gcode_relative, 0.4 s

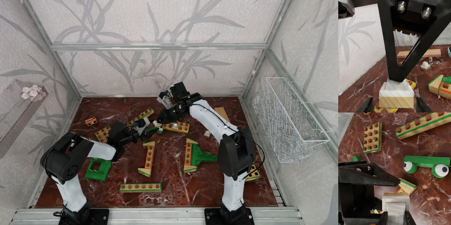R 377 -13 211, 15 65 -74, 54 -69 -49, 18. L 373 16 179, 51 -86 -3, -84 -49 -25, 47. Camera -130 -57 876, 64 0 -77, 0 -100 -1

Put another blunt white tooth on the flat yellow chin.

T1 G91 G1 X1.2 Y0.0 Z-0.6 A-0.1 B0.0 C0.2 S16.8
T2 G91 G1 X-5.7 Y9.0 Z-0.1 A-0.1 B-0.2 C0.0 S46.8
